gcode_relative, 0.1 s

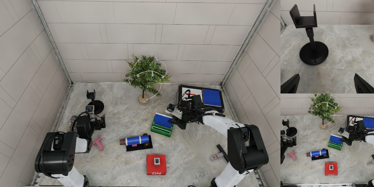R 357 -125 110, 24 67 -70, -94 33 -1, 9. L 396 306 91, 93 -5 -37, -5 -100 3, 96. Camera -129 54 922, 65 -1 -76, 0 -100 1

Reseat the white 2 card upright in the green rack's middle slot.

T1 G91 G1 X-0.1 Y-0.1 Z3.5 A0.0 B0.2 C0.0 S0.0
T2 G91 G1 X-7.4 Y-10.5 Z4.2 A-6.4 B0.7 C-2.3 S95.6
